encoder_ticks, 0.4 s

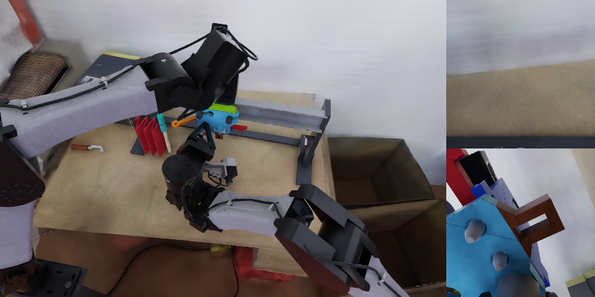R joints 68 145 102 45 70 116, 367 86 145, 100 -5 0, 2 47 -88, 36. L joints -49 119 117 -40 -37 -29, 443 52 249, 84 -4 -53, -5 -100 -1, 24. Camera -49 -39 673, 57 10 -81, 17 -99 0
2821,3694,3213,2560,2844,3371,36,1496,3407,3381,1595,1623,1715,24

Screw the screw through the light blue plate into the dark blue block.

2820,3697,3213,2569,2844,3360,50,1496,3407,3381,1595,1623,1715,10
